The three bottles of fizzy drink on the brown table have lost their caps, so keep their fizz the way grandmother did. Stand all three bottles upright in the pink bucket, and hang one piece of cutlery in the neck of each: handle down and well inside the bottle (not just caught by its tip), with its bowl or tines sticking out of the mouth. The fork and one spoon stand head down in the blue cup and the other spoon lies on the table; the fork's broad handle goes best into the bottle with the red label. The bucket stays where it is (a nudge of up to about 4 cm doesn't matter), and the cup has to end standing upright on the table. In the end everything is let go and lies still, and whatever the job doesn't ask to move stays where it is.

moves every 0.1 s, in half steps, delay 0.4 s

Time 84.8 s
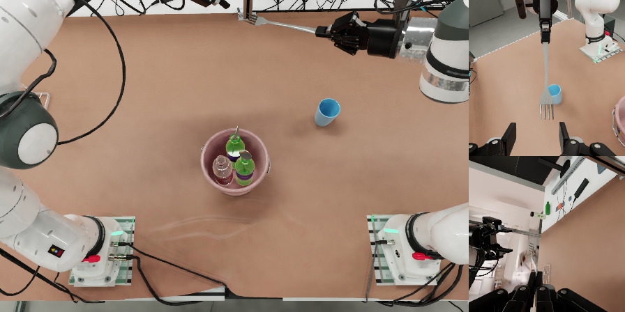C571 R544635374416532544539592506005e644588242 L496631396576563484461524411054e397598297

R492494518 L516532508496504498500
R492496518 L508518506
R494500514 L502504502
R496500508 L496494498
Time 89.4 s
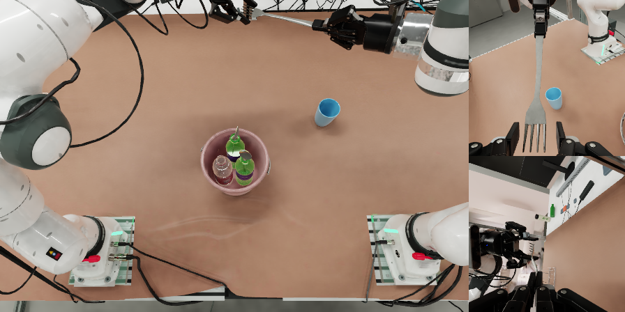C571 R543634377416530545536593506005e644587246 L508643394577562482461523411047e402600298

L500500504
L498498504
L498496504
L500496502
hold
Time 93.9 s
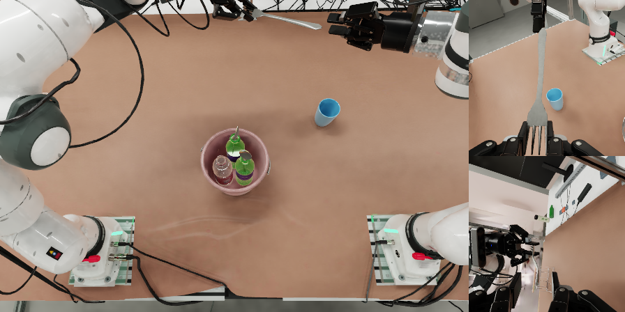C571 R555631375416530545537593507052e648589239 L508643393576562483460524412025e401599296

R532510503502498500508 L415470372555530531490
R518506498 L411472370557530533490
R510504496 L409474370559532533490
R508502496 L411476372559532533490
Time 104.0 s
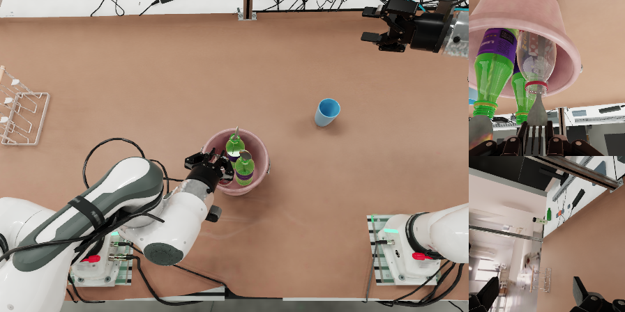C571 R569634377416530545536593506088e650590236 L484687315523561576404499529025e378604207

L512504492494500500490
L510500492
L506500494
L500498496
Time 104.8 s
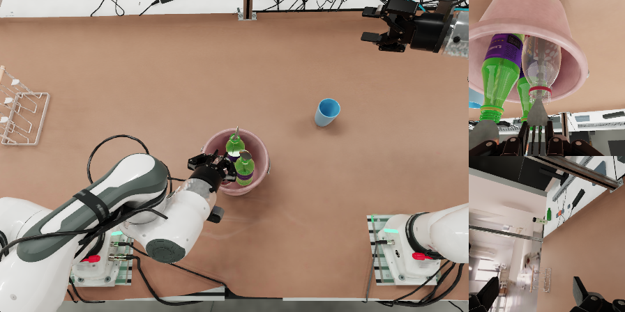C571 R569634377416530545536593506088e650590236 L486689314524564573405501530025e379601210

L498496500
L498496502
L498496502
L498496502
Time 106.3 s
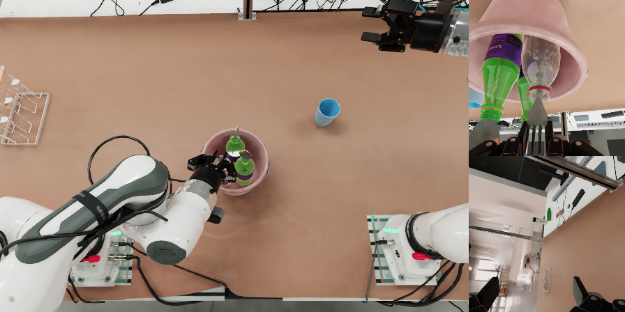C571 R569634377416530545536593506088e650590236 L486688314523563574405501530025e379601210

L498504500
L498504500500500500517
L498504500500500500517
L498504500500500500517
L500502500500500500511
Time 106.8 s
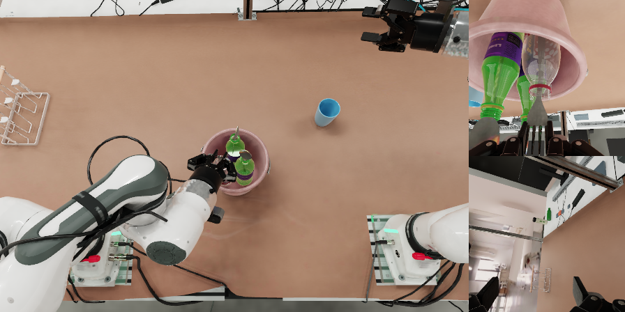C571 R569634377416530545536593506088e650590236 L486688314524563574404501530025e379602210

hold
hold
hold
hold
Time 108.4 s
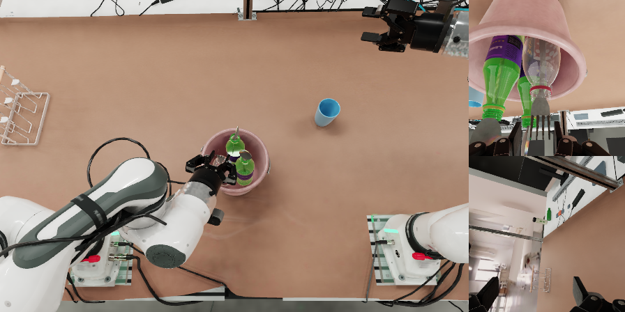C571 R569634377416530545536593506088e650590236 L485686310523563574404501529043e373603210

L445404475498504504520
L454430483496504504520e417522524
L464452485494502506509e441512525
L478478489494502508506
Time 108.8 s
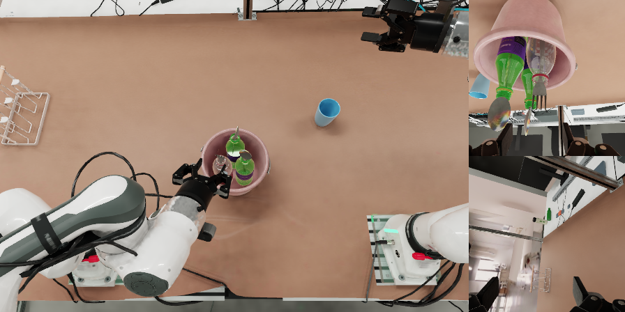C571 R569634377416530545536593506088e650590236 L479671301524561575404502529068e356606210

L488496492494504508500
L496506496494504510500
L496508496494504510500
L496508496494504510500
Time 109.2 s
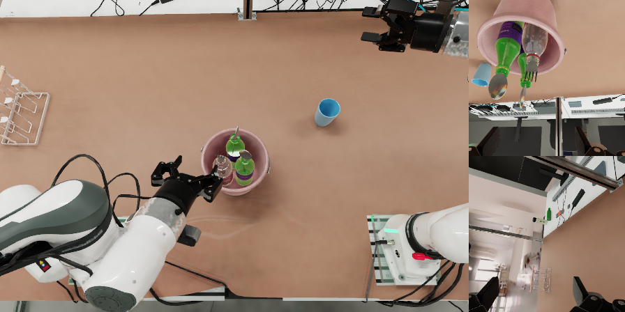C571 R569634377416530545536593506088e650590236 L474660300525560576404504529088e345611211

L496508496494504510500
L498508496494502508500
L502508494494502504500
L506508494494502502500
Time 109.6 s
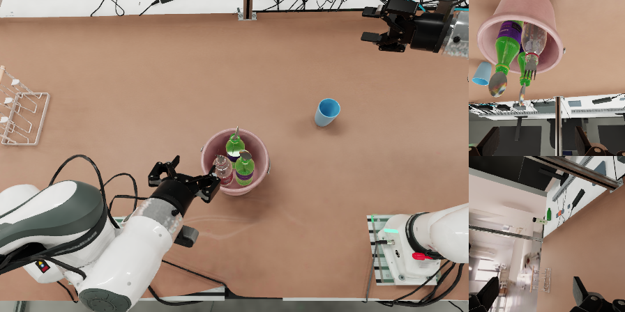C571 R569634377416530545536593506088e650590236 L473660300525560576404503529088e343611211

L506508496
L506506498
L506506498
L504502500
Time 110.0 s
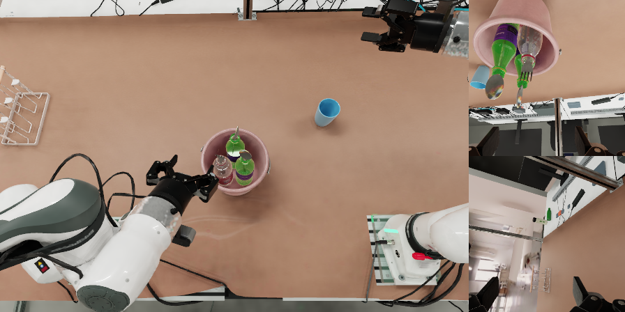C571 R569634377416530545536593506088e650590236 L472660299524562575405501530088e343611212

hold
hold
hold
hold
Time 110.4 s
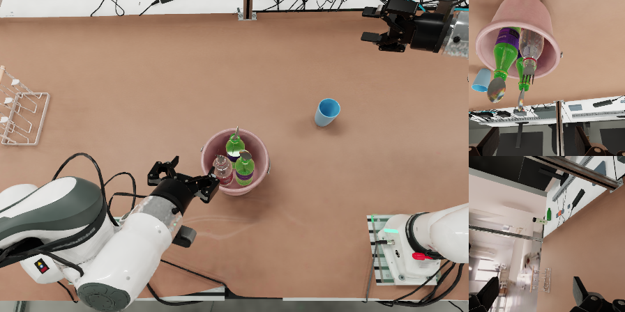C571 R569634377416530545536593506088e650590236 L473661299524563573405501531088e343610213

hold
hold
hold
hold
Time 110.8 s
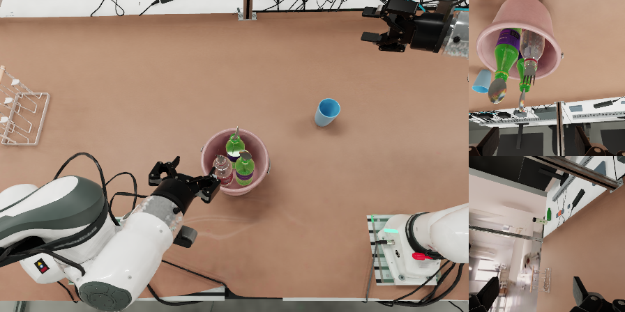C571 R569634377416530545536593506088e650590236 L473661299524564573405501531088e343609213

hold
hold
hold
hold
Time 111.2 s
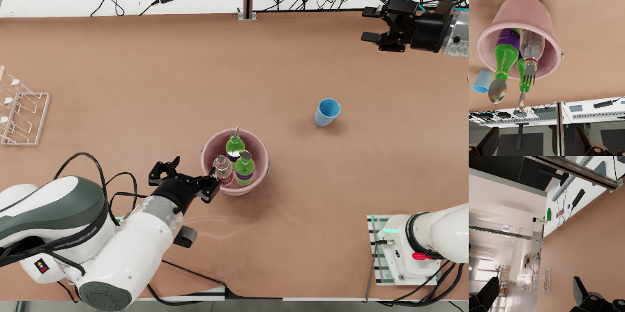C571 R569634377416530545536593506088e650590236 L473661299524564573405501531088e343609213

hold
hold
hold
hold
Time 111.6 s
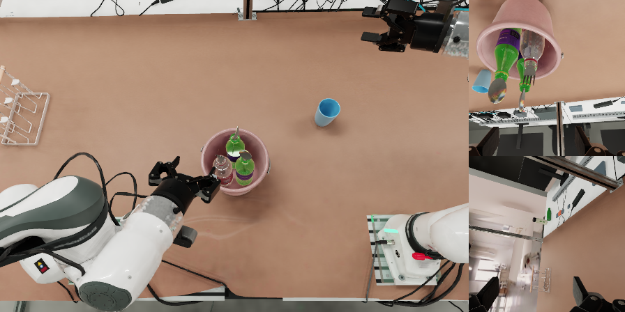C571 R569634377416530545536593506088e650590236 L473661299524564573405501531088e343609213

done
